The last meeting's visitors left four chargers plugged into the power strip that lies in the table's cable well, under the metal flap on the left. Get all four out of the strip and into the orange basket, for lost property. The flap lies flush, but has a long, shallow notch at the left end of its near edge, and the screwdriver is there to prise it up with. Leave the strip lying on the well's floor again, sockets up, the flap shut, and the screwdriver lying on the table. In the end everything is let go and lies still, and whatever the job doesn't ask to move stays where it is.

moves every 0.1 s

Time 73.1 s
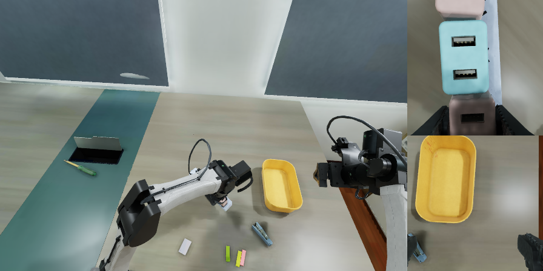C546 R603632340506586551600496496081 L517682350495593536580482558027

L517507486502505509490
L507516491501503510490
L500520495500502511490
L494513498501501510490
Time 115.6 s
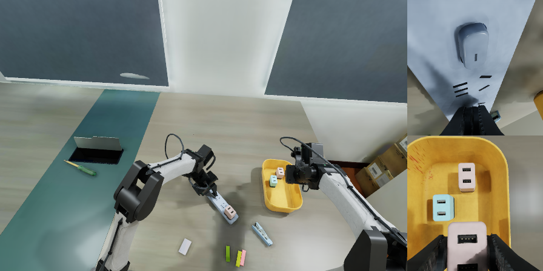C546 R595674367508585551599498488026 L518699356552583479576466556000

R498505497497499501490 L466545493497499522500
R498505498 L467545493498499522500
R498505498 L467545493498499522500
R498504498 L466545493497499522500
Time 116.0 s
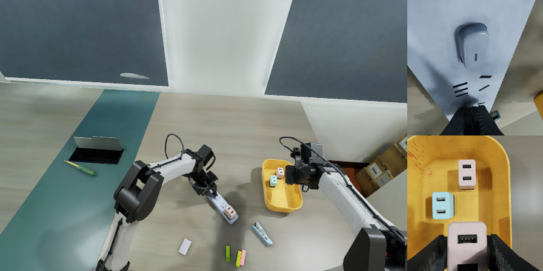C546 R595675366508586550599498488026 L518699356552583479576466556000

R499502499 L466545494498499522500
R499501499 L466545494498499522500
L466545494498499522500
L466545493498499522500
L466545493498499522500
R500513500 L466545494497499522500
R501525500 L466545493497499522500
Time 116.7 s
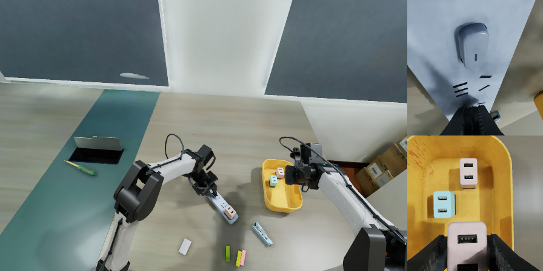C546 R595676366507587549599498488026 L518699356552583479576466556000

R501538500500499500490 L467545493498499522500
R501544501 L466545494498499522500
R501540504 L466545493498499522500
R502534507504498500490 L466545494498499522500
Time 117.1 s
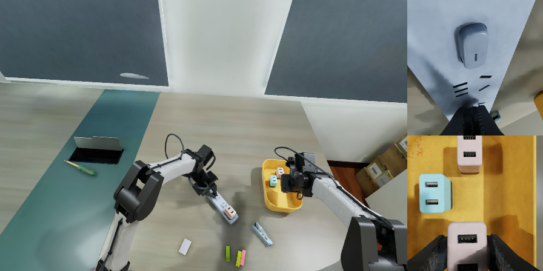C546 R594690364506589546599499489026 L518699356552583479576466556000

R502530509505498500490 L467545493497499522500
R503529508505499499490 L467545493497499522500
R503520507504499499490 L467545493498499522500
R503510506504500499490 L466545493498499522500
